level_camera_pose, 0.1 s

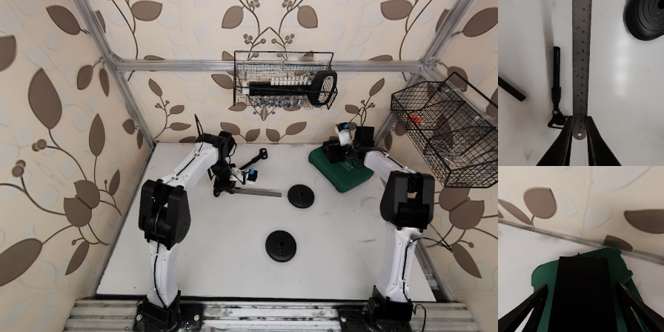R 386 708 678, -19 64 74, 97 -1 26, 92. L -68 686 448, 23 97 -2, -9 0 -100, 19. Camera 802, 0 77 63, 100 0 0
R596677420481564574597499526092 L483671362523597498491500400019

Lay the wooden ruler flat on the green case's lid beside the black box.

R596681419481566572597500526093 L483671362523597498491500400008
